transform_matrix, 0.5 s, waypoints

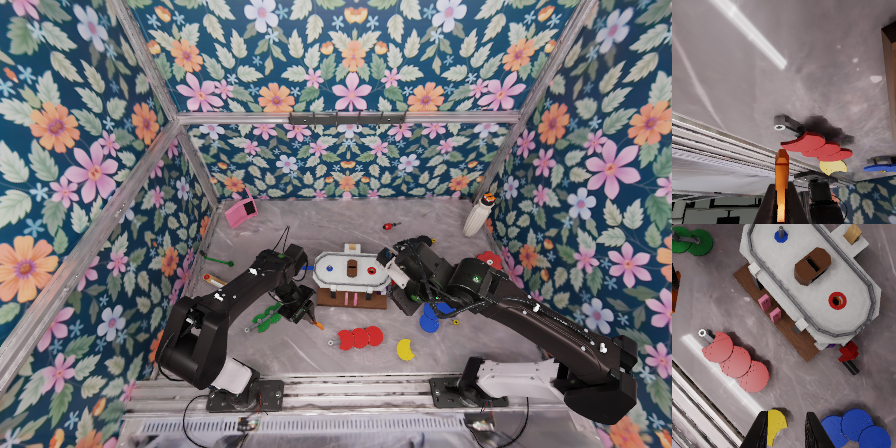R 188 -92 237, 36 33 -87, 69 -72 2, 23. L 171 130 101, -28 -44 -85, 79 -61 5, 6. Camera -119 62 883, 64 -1 -77, -1 -100 0
right matrix: 0.626 0.689 0.365 0.188 0.607 -0.725 0.327 -0.092 0.490 0.017 -0.872 0.237; gripper: 0.023
left matrix: 0.542 0.791 -0.283 0.171 0.661 -0.610 -0.437 0.130 -0.518 0.049 -0.854 0.101; gripper: 0.006

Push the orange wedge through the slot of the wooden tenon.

right matrix: 0.449 0.863 0.232 0.159 0.780 -0.505 0.369 -0.004 0.436 0.016 -0.900 0.239
left matrix: 0.338 0.863 -0.376 0.190 0.570 -0.505 -0.648 0.059 -0.749 0.005 -0.662 0.149; gripper: 0.000
